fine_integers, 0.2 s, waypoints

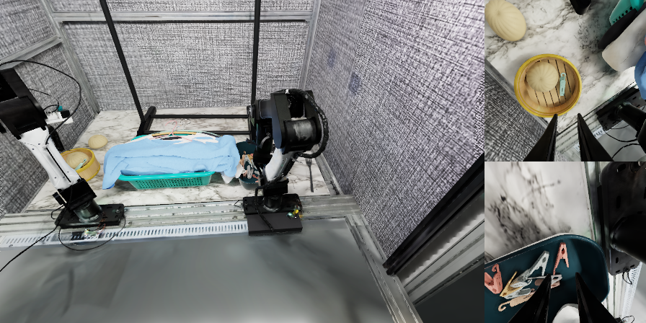R 131 -290 68, -13 -1 -99, -94 31 12, 35. L 207 449 157, 12 -25 -96, -56 -82 14, 26. Camera -496 -160 669, 75 -6 -66, -8 -100 0
13112,-29032,6802,17829,-24527,-1064,3500,20679,44858,15699,27967,-8365,2859,2596

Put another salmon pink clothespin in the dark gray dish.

13033,-29102,5795,17598,-24520,-967,3574,20670,44849,15707,27954,-8357,2845,2624
